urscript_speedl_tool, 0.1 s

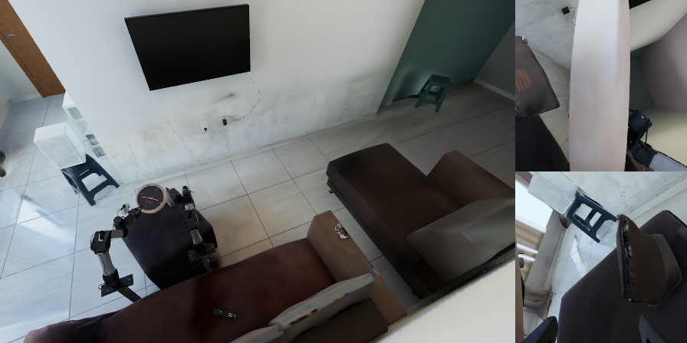R -685 1644 1205, -81 32 50, 53 77 37, 66. L -923 1612 1079, 62 -15 77, 18 -93 -32, 25. Camera 1834, 0 74 67, 100 0 0

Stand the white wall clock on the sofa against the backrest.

speedl(in_tool([-0.118, -0.114, 0.040, 0.71, 0.02, 0.30]), a=5) # right
rq_move(75) # right
speedl(in_tool([0.009, 0.001, 0.005, 0.00, 0.00, 0.00]), a=5) # left
rq_move(255) # left
